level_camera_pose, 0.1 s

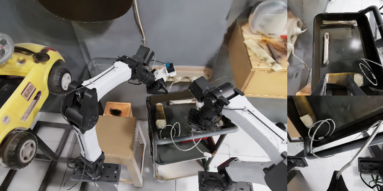R 150 713 378, -25 97 5, 93 25 -27, 2. L 53 702 577, 68 74 5, 10 -3 -99, 35. Camera 887, -5 79 61, 100 6 0
R537678344475597505593525473002 L513676394568574505510497401035

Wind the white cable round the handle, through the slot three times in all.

R538680339482598503598518499000 L523675395573567483480497402035
